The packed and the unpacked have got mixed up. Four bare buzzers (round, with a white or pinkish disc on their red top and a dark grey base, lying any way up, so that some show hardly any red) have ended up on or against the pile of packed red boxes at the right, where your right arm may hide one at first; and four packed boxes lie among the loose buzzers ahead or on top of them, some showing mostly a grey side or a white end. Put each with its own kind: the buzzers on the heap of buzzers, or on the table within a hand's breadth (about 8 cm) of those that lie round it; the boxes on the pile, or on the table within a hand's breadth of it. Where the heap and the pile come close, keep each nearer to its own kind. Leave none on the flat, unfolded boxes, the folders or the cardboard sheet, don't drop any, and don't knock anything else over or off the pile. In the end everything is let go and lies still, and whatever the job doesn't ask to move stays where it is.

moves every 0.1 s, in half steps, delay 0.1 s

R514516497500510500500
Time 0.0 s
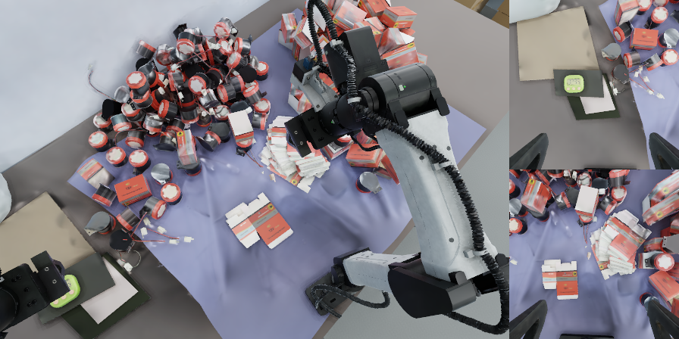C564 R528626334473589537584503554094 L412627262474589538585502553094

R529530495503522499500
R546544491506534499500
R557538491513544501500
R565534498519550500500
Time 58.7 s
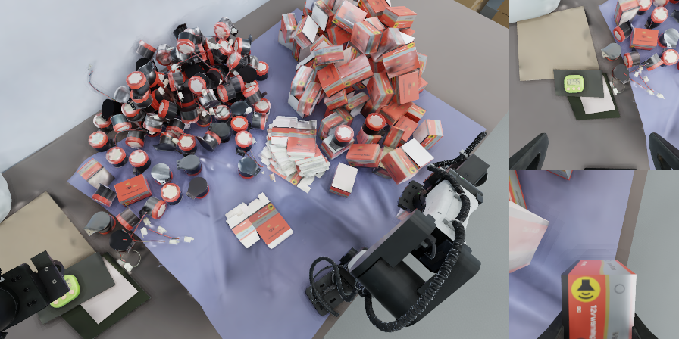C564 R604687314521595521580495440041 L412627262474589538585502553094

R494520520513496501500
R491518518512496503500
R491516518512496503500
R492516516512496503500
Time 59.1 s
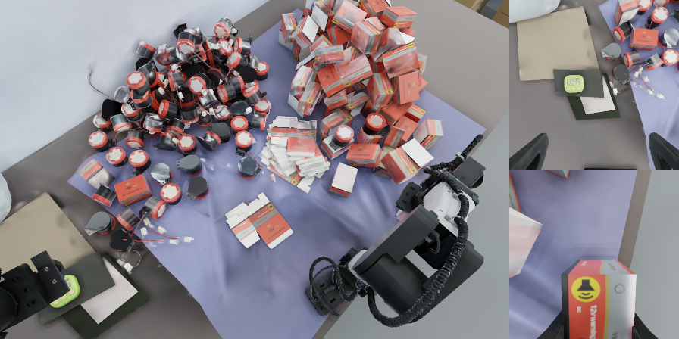C564 R605690315522595522580495440041 L412627262474589538585502553094

R490518515512496503500
R490516515512496503500
R490510515512496503500
R490504515512496503500
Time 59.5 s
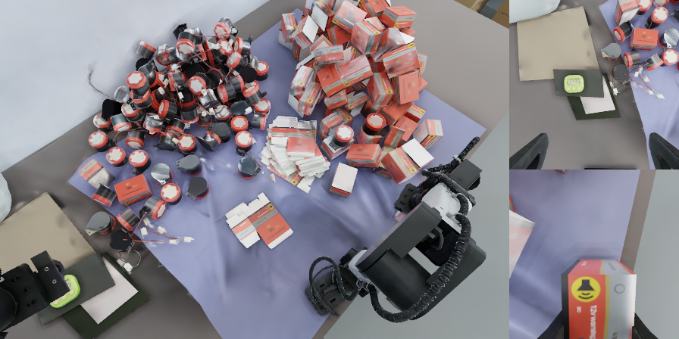C564 R605693315522595522580495440041 L412627262474589538585502553094

R490502515512496503500
R489502514512496503500
R487502513511496505500
R485502512511496505500
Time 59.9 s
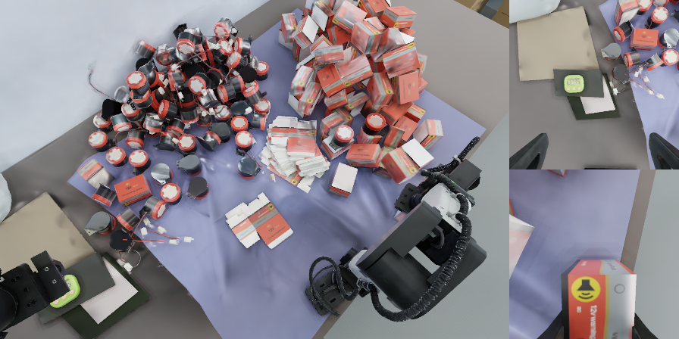C564 R605693315522595522580495440041 L412627262474589538585502553094

R488500511510496504500
R490498508508498503500
R492498505505498503500
R493496503
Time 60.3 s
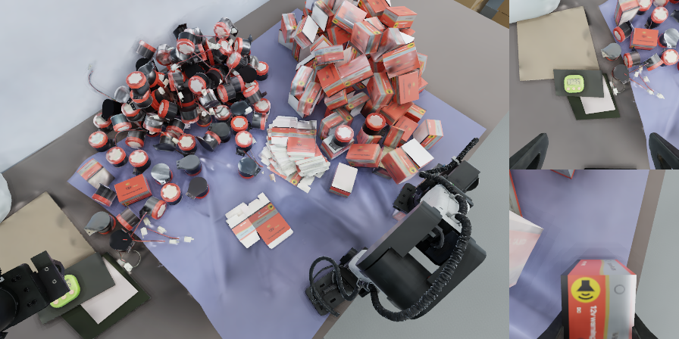C564 R604694316521594526581498441041 L412627262474589538585502553094

R494496501
R496496500
R498496499
hold
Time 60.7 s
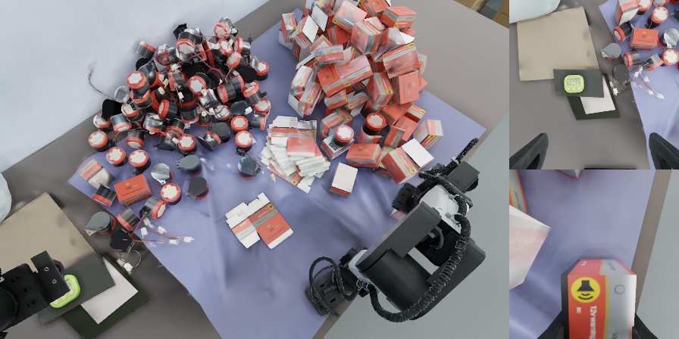C564 R604694317519594527581500441041 L412627262474589538585502553094

hold
hold
R501498498498500499514
R501498498498500499512
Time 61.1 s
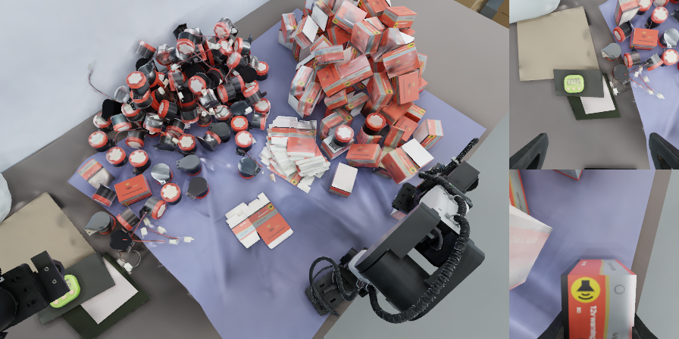C564 R604693317520594528581500441045 L412627262474589538585502553094

R501500498498500499508
hold
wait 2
R499478494
R496454491
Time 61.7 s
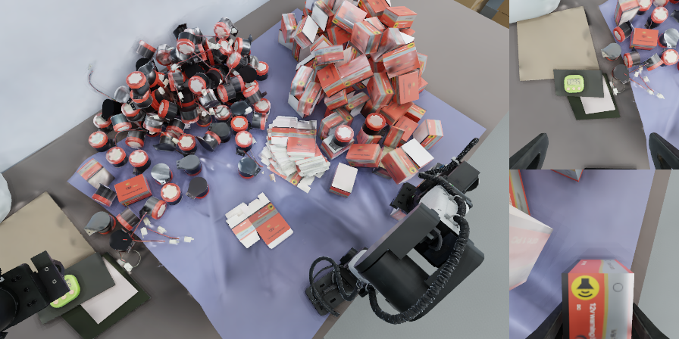C564 R603693317520594528581500442053 L412627262474589538585502553094

R495426490
R496408491
R489408498497492501500
R481418504493482503500
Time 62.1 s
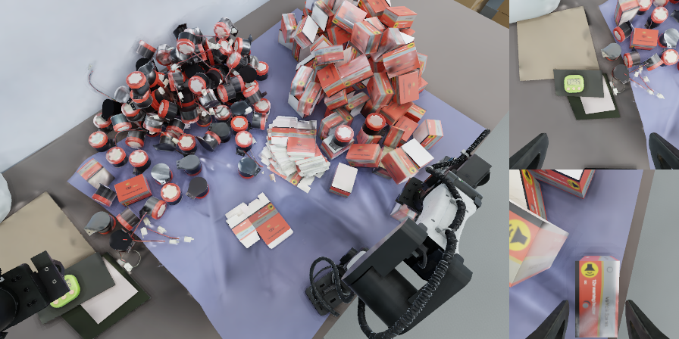C564 R603682317522593530582499442053 L412627262474589538585502553094

R476424516491474504508
R471428527489468503508
R471428531489464503510
R474434533488464504506
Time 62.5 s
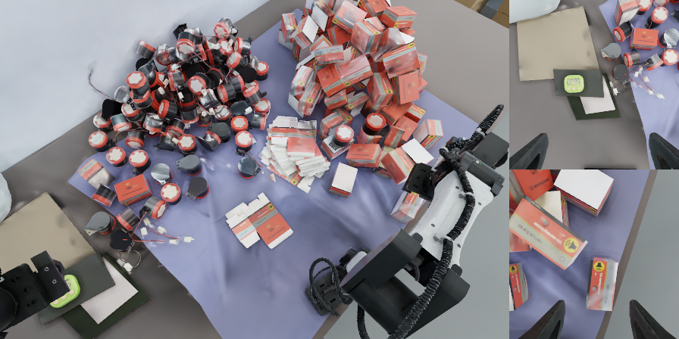C564 R602667321521593532588497453061 L412627262474589538585502553094

R474440533485462505508
R472442537485462505505
R468446544485458505509
R468450548485458505507
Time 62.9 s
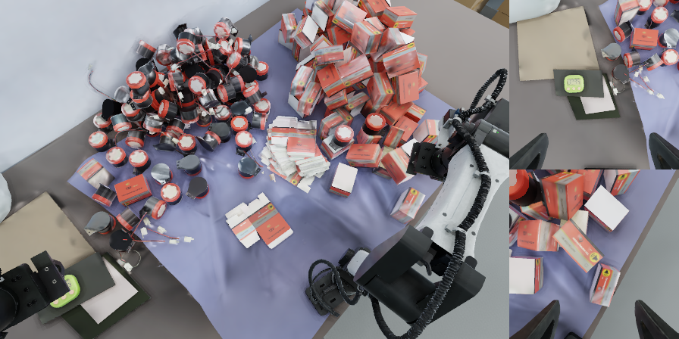C564 R600655328517593532595493471071 L412627262474589538585502553094

R465460556486458503500
R465470560486458503500
R463484567487458501500
R464494572488460500500
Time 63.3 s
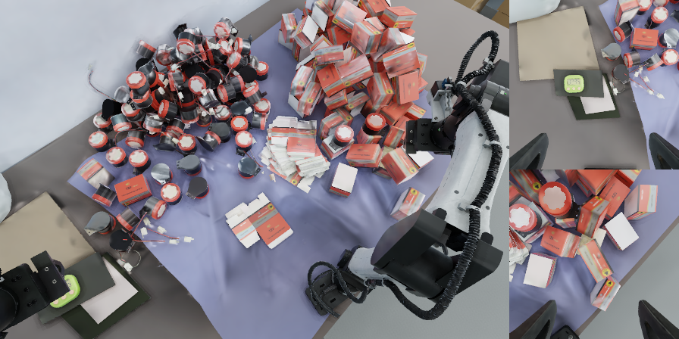C564 R595646338511594532599491493076 L412627262474589538585502553094

R466508578488462500500
R469516580489462498500
R472530579490462496500
R475538574492462497500
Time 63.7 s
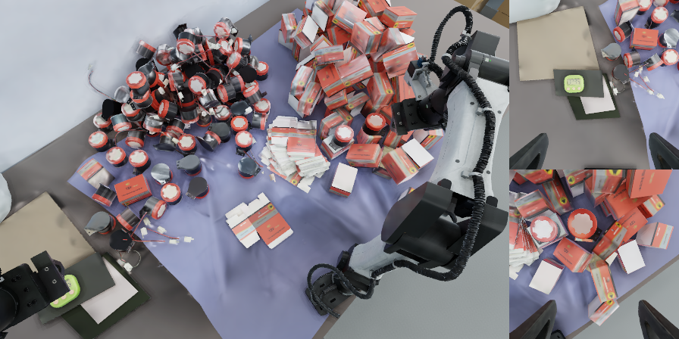C564 R589645351505595530598490514076 L412627262474589538585502553094

R485532554494472499500
R493534550498474496500
R494534548500476496500
R493536552502476497500
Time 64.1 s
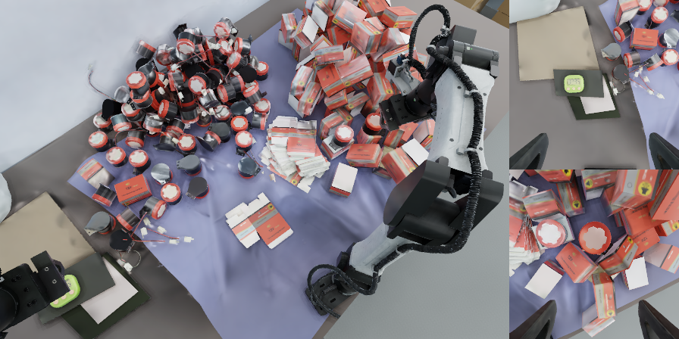C564 R586650357502596526595490529076 L412627262474589538585502553094

R493540552502478497500
R497538546504482498500
R498534541504486498500
R498536534503488499500
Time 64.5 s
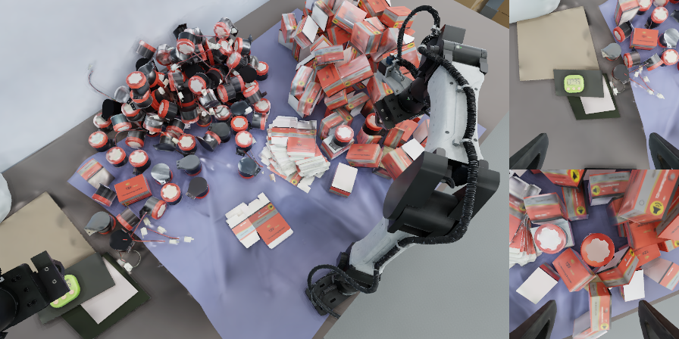C564 R585653361502596527592488538076 L412627262474589538585502553094

R497542531499488502500
R495546530499490502500
R495546530499490502500
R495540527499490502500
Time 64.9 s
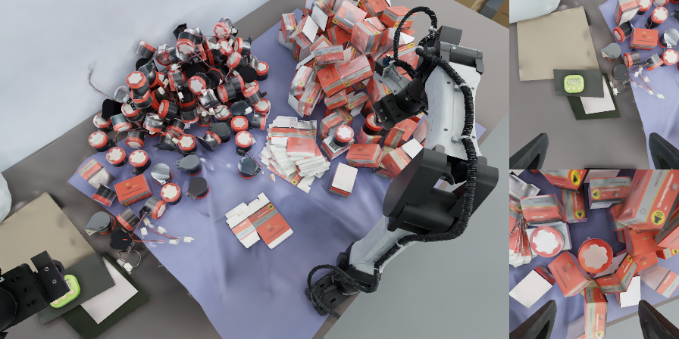C564 R586655363502596528590486542076 L412627262474589538585502553094

R494534525499492502500
R495530523
R494528520
R496528518
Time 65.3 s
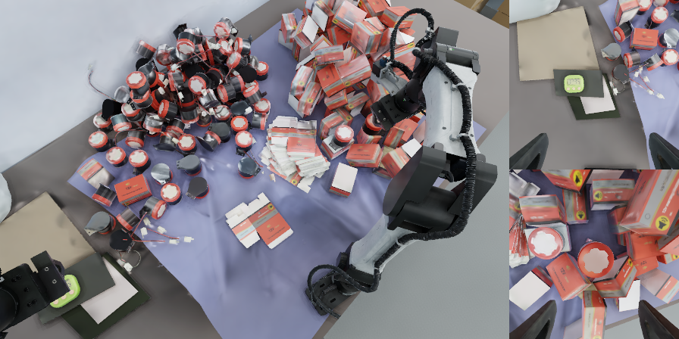C564 R585656364501596528588486545076 L412627262474589538585502553094

R496528518
R497526517
R496516510
R497504505
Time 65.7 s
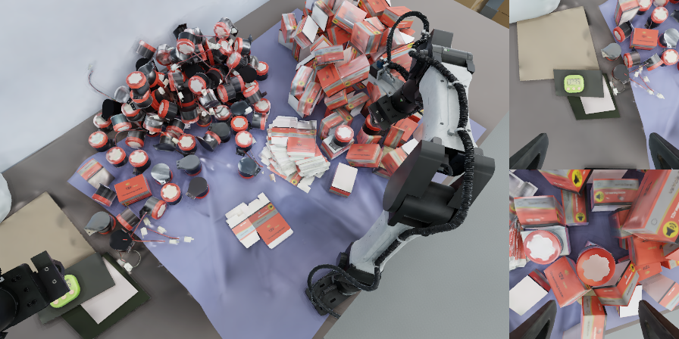C564 R585659365501596527588487546076 L412627262474589538585502553094

hold
hold
hold
hold
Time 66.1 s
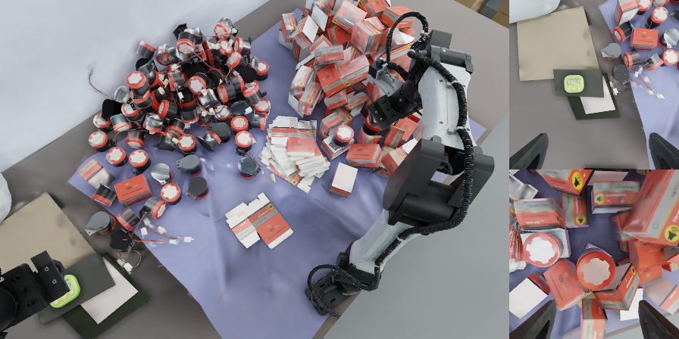C564 R585660366500596527588487546076 L412627262474589538585502553094

hold
R500514507492502509500
R500528514483502515500
R501544522479504518500
R499550513479504518500
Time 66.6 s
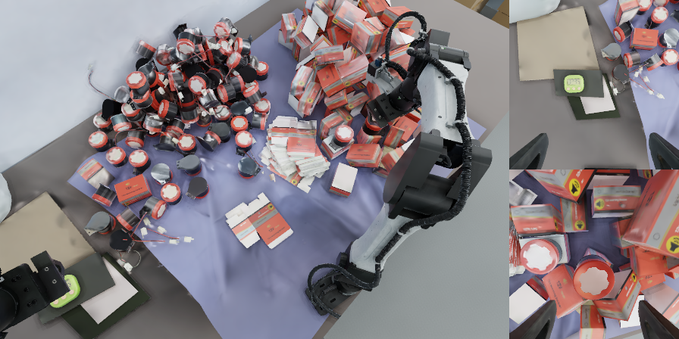C564 R585663370497597525588491547076 L412627262474589538585502553094

R494550499484504514500
R493546496489504510500
R493538496494504506500
R496544495493504503500
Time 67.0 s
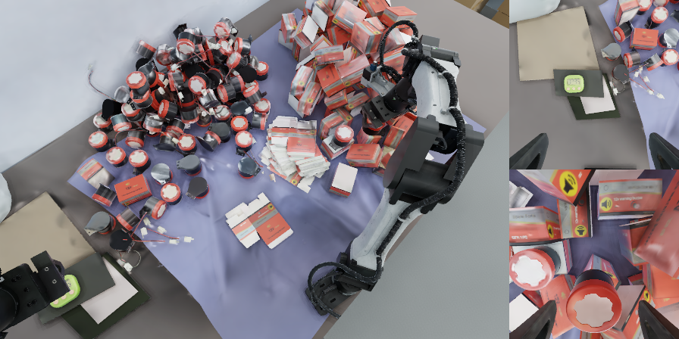C564 R584671371491598519588499548076 L412627262474589538585502553094

R501532498496506502500
R503520502499506502500
R503510502499506502495
R502508501499506502495
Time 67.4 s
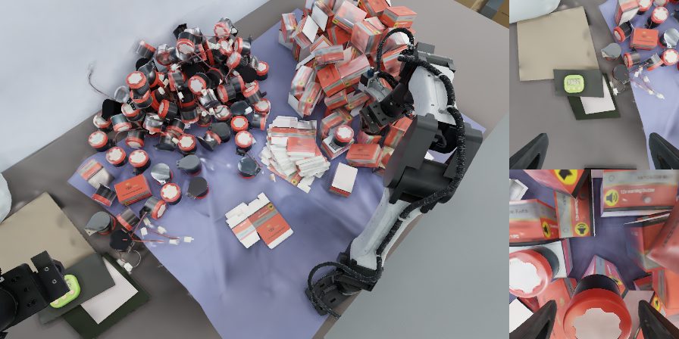C564 R584675371490598518588500548076 L412627262474589538585502553094

R501506498496506502490
R500508496496506502490
R500506496496504502490
R500504496496504502490
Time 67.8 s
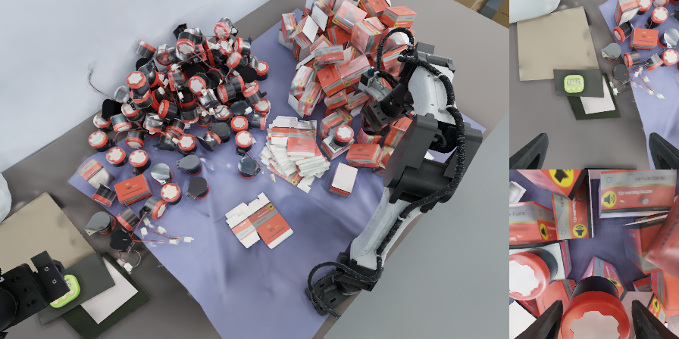C564 R584675371491598518588500547063 L412627262474589538585502553094

R500504496497502501490
R500502496497502501490
R502500497497500501490
R502500497498500499490
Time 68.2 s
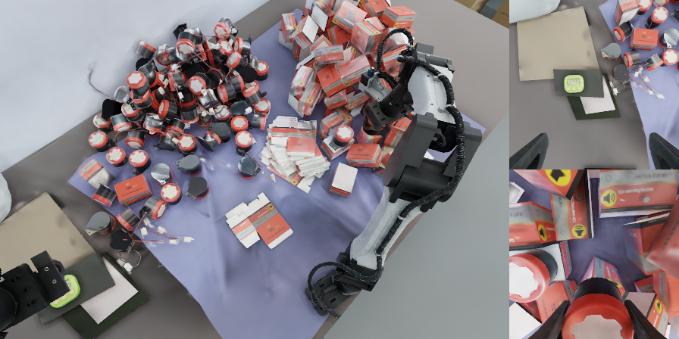C564 R584676371490598518589501546050 L412627262474589538585502553094

R501498498500500500495
R500498500500500500495
R496484502500500500495
R492472505500500500505
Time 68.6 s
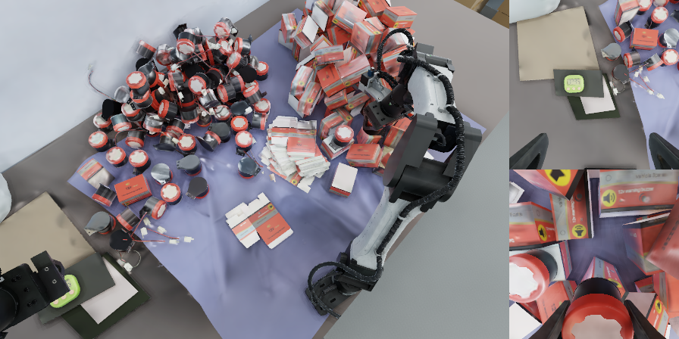C564 R584676371490598517589501546049 L412627262474589538585502553094

R487448506
R480430506
R478422501
R481424493
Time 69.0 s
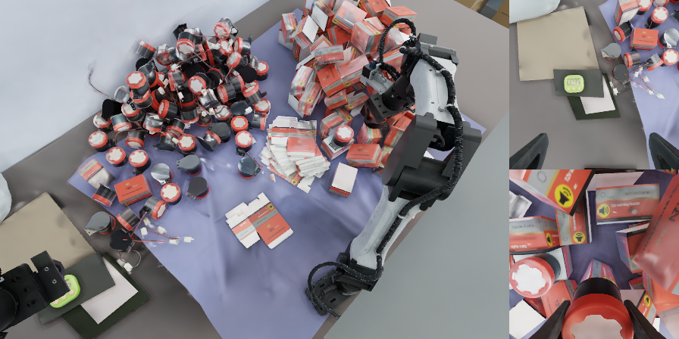C564 R583669374491598520589499545049 L412627262474589538585502553094

R486452484492500502500
R490476482492500502500
R491494480492500502500
R492498486493500500500
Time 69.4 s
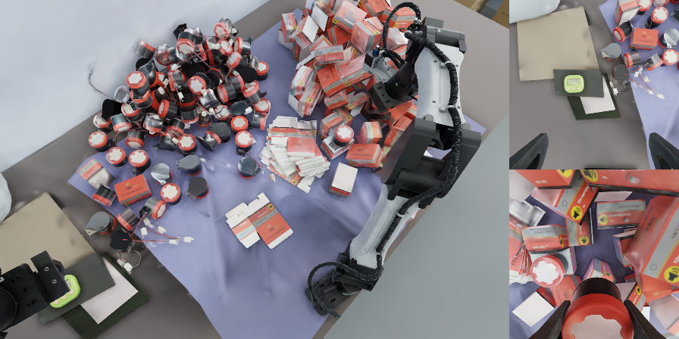C564 R582661374491598520589499545049 L412627262474589538585502553094

R492496490
R494496491
R496494495
R499494497
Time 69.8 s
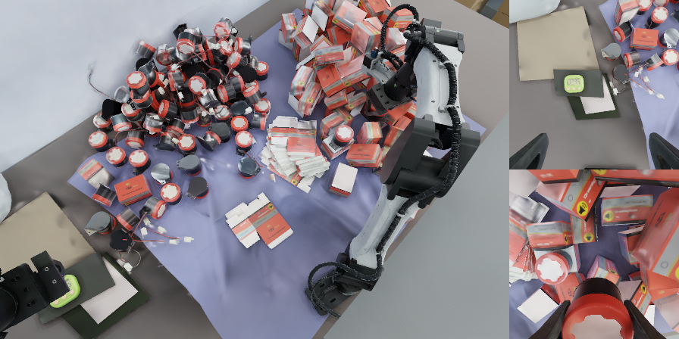C564 R581662373490598517589501545049 L412627262474589538585502553094

R502494501
R502496501
hold
hold
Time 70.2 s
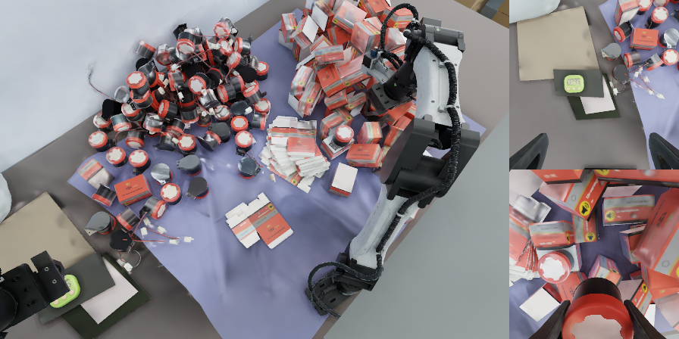C564 R580661373490598517589501545049 L412627262474589538585502553094

hold
R504500500
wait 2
R492498495
R479496489500498500500
R457494478502494501500
R440492467502494501500
R428482460506494499500
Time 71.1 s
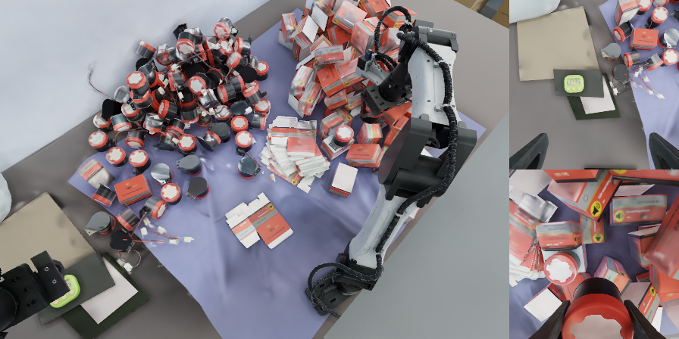C564 R576663371488598513588504547049 L412627262474589538585502553094

R425468465512494496500
R426468468514494497500
R426474471515496498500
R429484470513496499500
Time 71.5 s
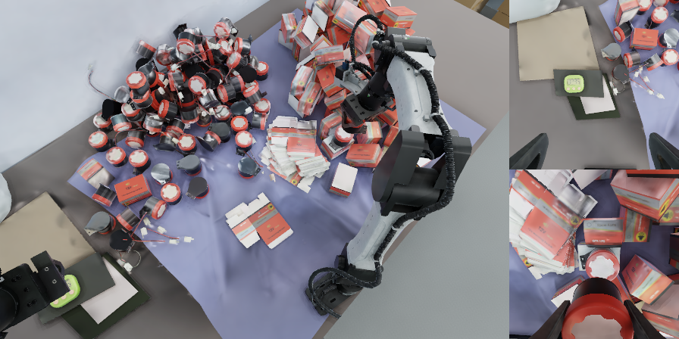C564 R563662363488599510585505552049 L412627262474589538585502553094

R429488470513496499500
R430488473513496499500
R430490473514498500500
R430492473514498500500
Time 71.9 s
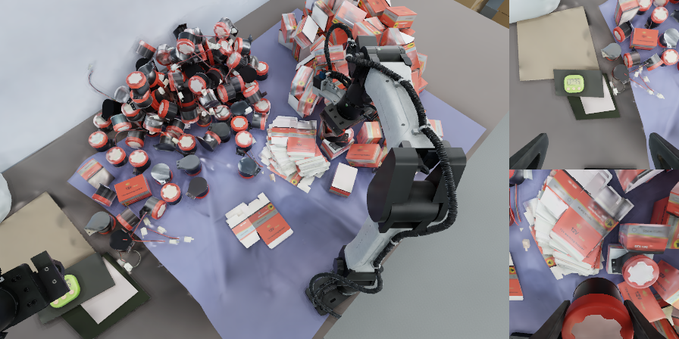C564 R550662357487599509582505557049 L412627262474589538585502553094

R428494472514498500500
R429496474514498500500
R429498474513500501500
R429500474513500501500
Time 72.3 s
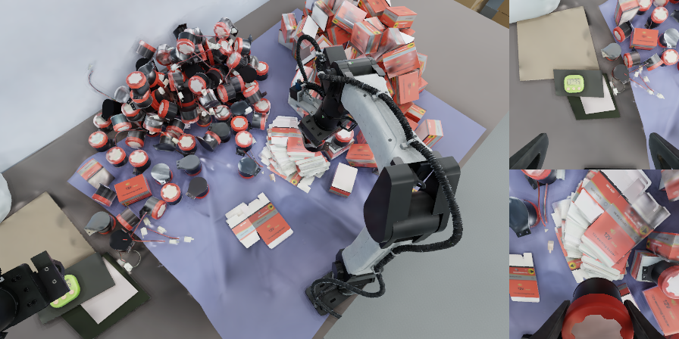C564 R537663350488599509579504561049 L412627262474589538585502553094

R429500474515500502500
R429498474515500502500
R429498474514500504500
R429498477514500504500
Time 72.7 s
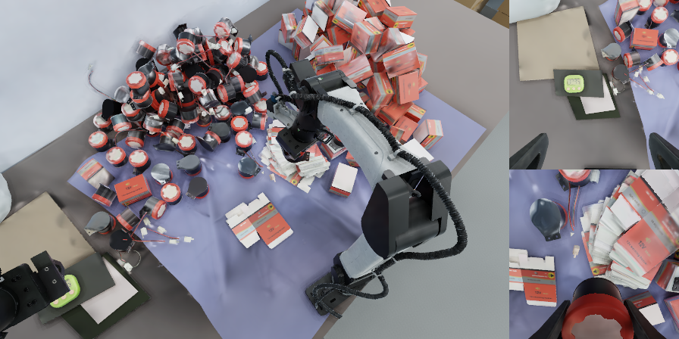C564 R524665344488599508576503565049 L412627262474589538585502553094

R429500474514500504500
R429502474514500504500
R428502476513500506500
R427502478513500506500
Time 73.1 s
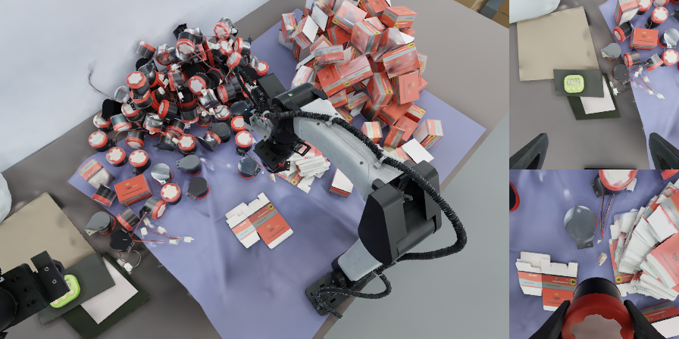C564 R511667337489599509573502568049 L412627262474589538585502553094

R427504478511502505500
R425508477510500504500
R423512480510500504500
R421514483510500504500
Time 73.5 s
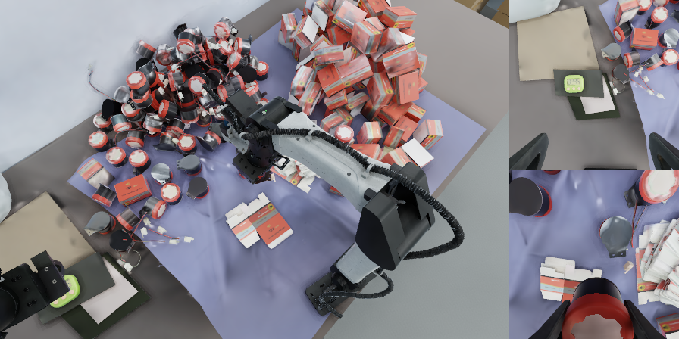C564 R499668330488599510570502571049 L412627262474589538585502553094

R416510487510500506500
R412504490511500509500
R409504490511500509500
R410506489509500508500
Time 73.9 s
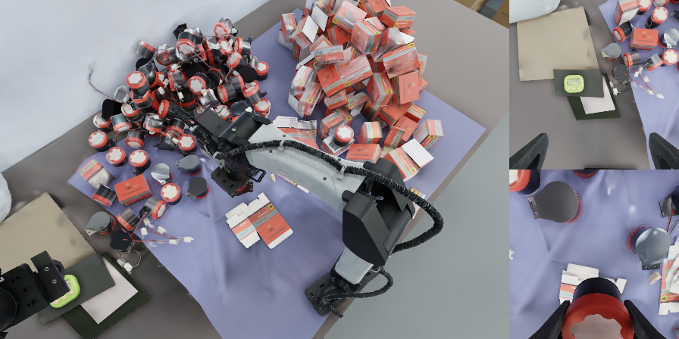C564 R488671323489599509567501574049 L412627262474589538585502553094

R410506486509500508500
R411506484509500508500
R411506484509498508500
R409508483509498508500
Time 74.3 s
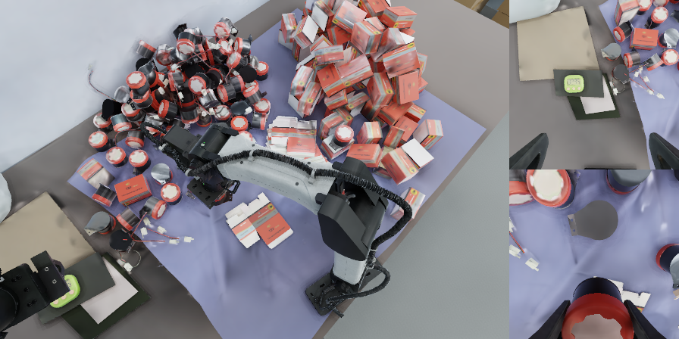C564 R475673318488599509564501577049 L412627262474589538585502553094

R409510483507498507500
R412516483507496507500
R416520480508496505500
R430538484507498504500
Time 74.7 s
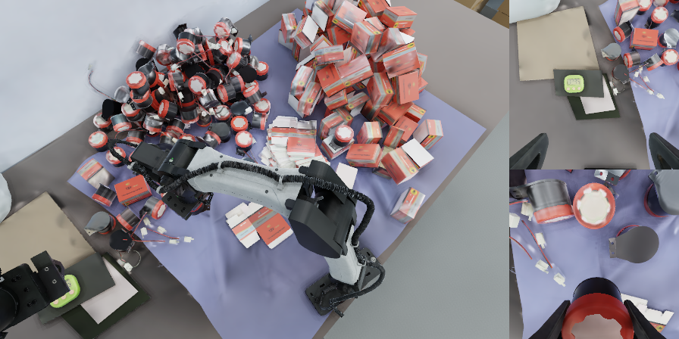C564 R461675312487599509561501579049 L412627262474589538585502553094

R440550491507502504500
R458542502506504506500
R468540513508504510500
R473538516508504510500
